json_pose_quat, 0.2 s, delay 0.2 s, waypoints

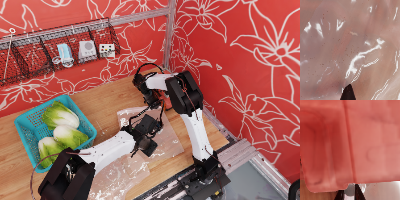R 423 -314 20, 6 -36 -93, -99 7 -9, 15. L 221 -165 18, 14 -36 -92, -94 -35 -1, 0. Camera -88 2 742, 59 -32 -75, -47 -88 1
{"right": {"position": [0.423, -0.314, 0.020], "rotation": [0.101, 0.662, -0.726, 0.155], "gripper": 0.015}, "left": {"position": [0.221, -0.165, 0.018], "rotation": [0.111, 0.804, -0.561, 0.165], "gripper": 0.000}}

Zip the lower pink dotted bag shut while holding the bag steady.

{"right": {"position": [0.429, -0.249, 0.025], "rotation": [0.084, 0.675, -0.720, 0.134], "gripper": 0.012}, "left": {"position": [0.219, -0.159, 0.004], "rotation": [0.102, 0.808, -0.561, 0.149]}}
